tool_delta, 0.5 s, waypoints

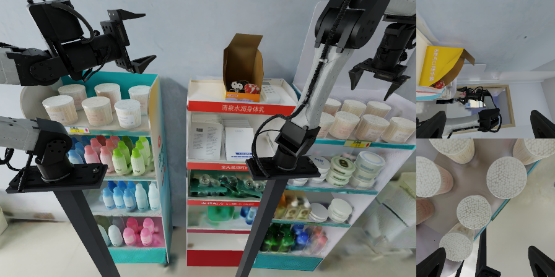R 543 216 625, 18 97 13, 59 0 -81, 93. L -154 93 572, 70 -16 70, -18 -98 -5, 94. Camera 408, 4 57 82, 100 -6 0

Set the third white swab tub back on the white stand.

R495500488500502497501 L500500500500500500501
